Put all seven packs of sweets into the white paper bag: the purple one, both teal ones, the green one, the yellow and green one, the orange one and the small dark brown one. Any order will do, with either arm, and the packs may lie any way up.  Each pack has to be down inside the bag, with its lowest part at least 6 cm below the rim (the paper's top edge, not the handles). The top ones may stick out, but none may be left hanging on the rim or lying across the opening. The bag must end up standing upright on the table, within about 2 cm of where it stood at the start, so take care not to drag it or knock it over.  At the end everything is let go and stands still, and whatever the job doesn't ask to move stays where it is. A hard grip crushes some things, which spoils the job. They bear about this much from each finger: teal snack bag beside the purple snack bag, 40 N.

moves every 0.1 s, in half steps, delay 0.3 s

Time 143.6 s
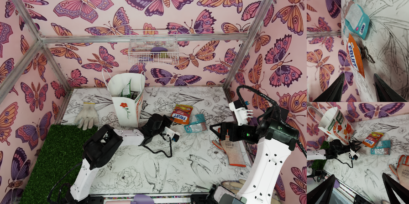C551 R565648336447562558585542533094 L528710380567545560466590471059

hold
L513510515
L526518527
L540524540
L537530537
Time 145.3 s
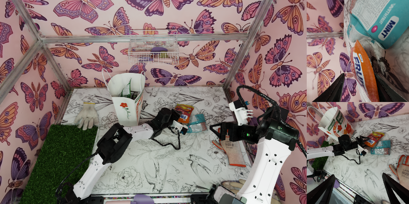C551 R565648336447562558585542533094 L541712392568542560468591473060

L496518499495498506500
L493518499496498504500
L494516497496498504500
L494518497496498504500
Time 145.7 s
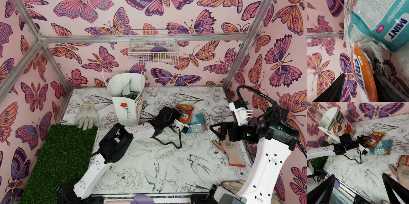C551 R565648336447562558585542533094 L542712393568542560468591472060

L494516497496498504500
L496514499
L496512499
L497508500
L497502503
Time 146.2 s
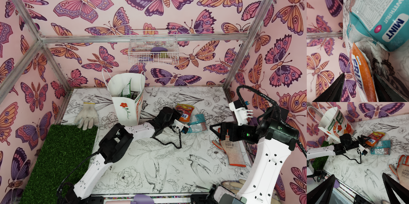C551 R565648336447562558585542533094 L542713393567544560467590471060

hold
hold
hold
L500498500500500500494
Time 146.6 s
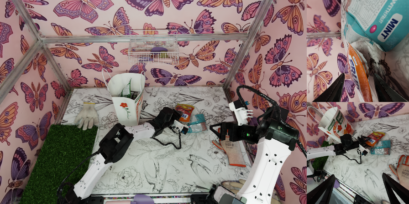C551 R565648336447562558585542533094 L542714393567545560466589470060

L500500500500500500494
L500498500500500500488
L500498500500500500488
L500498500500500500488
L500498500500500500488
L500498500500500500488
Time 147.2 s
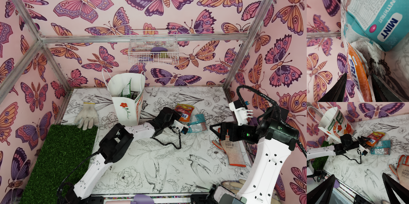C551 R565648336447562558585542533094 L542714393566545560466589470043

L501496501501500499488
L501496501501500499488
L501496501501500499488
L501496501501500499488
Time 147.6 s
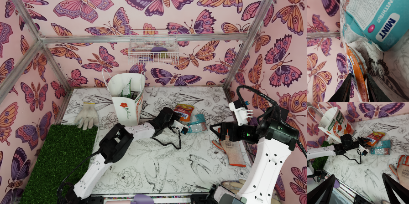C551 R565648336447562558585542533094 L542715393566546559466589470027

L501496501501500499488
L501496501501500499489
L501496501501500499494
L501496501501500499494
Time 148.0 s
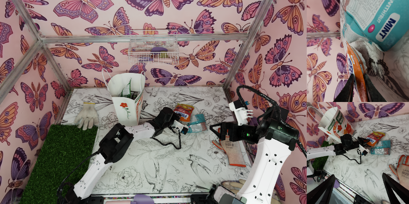C551 R565648336447562558585542533094 L542715393566546559466589470021

L496478496496496496494
L491460492491494495504
L481432482483490492500
L471404473476486491500
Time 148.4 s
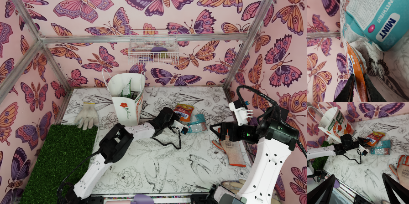C551 R565648336447562558585542533094 L542714393566546559467589469021

L456368459468480487500
L449336452467476483500
L462358465478482482500
L456358459477480481500
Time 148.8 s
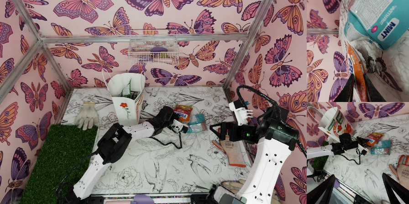C551 R565648336447562558585542533094 L538708390563553558471584455021

L446374450471478484500
L431374436463476484500
L424356429463474482500
L441382446474480484500
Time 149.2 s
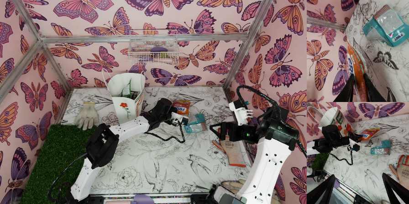C551 R565648336447562558585542533094 L532689385561555557484579442021

L437386444474480481500
L433388443471478481500
L420374434467474477500
L439382446478480480500
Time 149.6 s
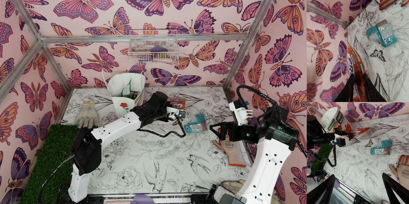C551 R565648336447562558585542533094 L524674377559559555496570429021

L433364446479478475500
L426362445475476471500
L410362438468472470500
L426390450476480475500
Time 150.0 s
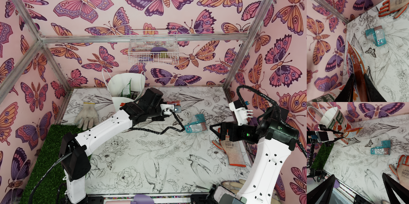C551 R565648336447562558585542533094 L518662371558562554509561421021

L425388449476480473500
L420392448474478473500
L409386448469474469500
L399374450470472464500
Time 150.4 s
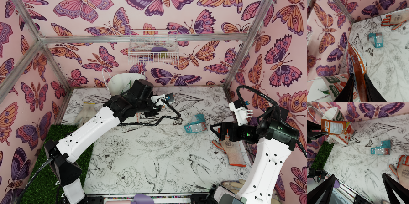C551 R565648336447562558585542533094 L507646365557562554528547416021

L395372454472470460500
L398382457473472459500
L404400465473472459500
L411414472470474459500
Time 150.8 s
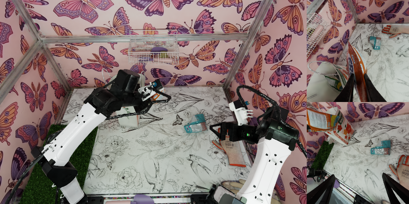C551 R565648336447562558585542533094 L494629363558560556549529418021

L420424483472476457500
L428432496476478456500
L440460515474480457500
L449478532470482459500
